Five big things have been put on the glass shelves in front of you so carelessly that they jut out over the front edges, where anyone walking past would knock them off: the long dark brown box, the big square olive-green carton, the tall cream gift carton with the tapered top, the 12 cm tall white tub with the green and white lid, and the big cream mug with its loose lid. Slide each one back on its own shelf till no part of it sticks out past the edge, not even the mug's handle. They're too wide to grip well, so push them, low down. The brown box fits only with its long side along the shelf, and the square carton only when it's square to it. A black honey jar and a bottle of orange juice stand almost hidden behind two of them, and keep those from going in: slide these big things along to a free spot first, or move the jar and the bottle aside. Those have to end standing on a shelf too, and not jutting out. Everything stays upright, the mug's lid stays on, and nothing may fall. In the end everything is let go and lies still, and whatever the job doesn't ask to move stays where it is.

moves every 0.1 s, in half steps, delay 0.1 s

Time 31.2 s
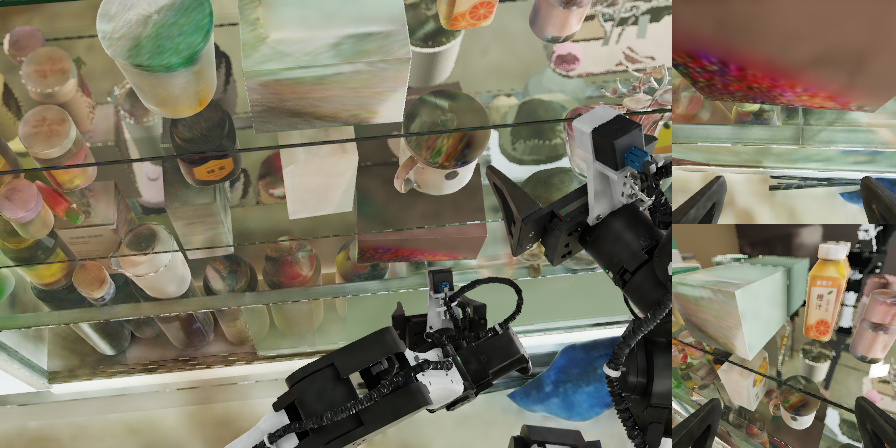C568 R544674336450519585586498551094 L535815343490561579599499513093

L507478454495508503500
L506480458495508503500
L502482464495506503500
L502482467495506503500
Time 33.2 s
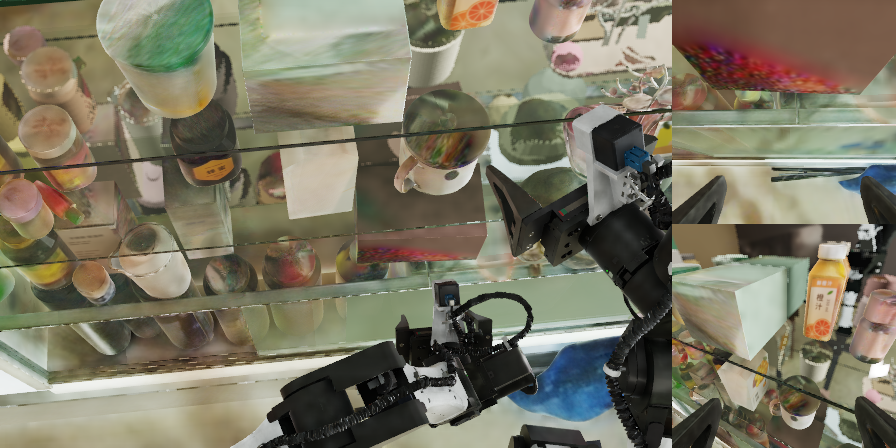C568 R544674336450519585586498551094 L537812337492562578599500510093

hold
hold
hold
hold
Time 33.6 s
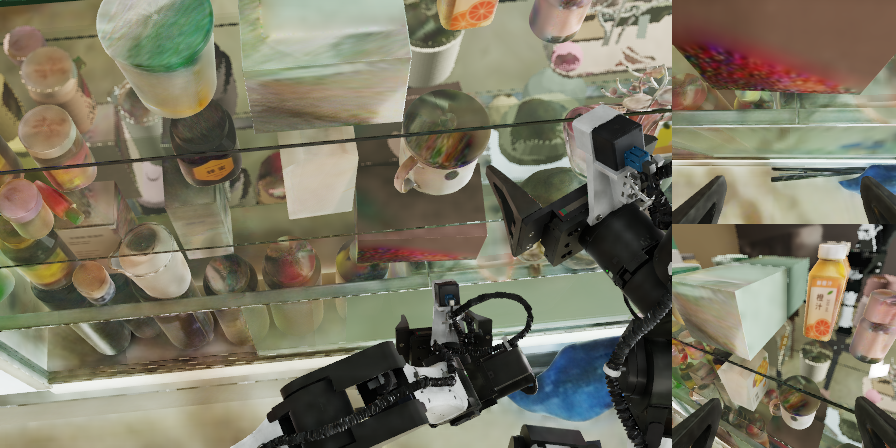C568 R544674336450519585586498551094 L537812337492562578599500510093

hold
hold
hold
hold
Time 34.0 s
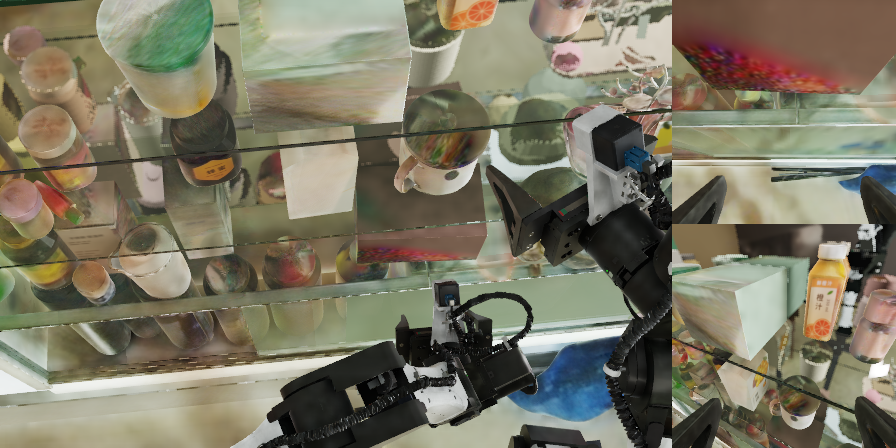C568 R544674336450519585586498551094 L537812337492562578599500510093

done
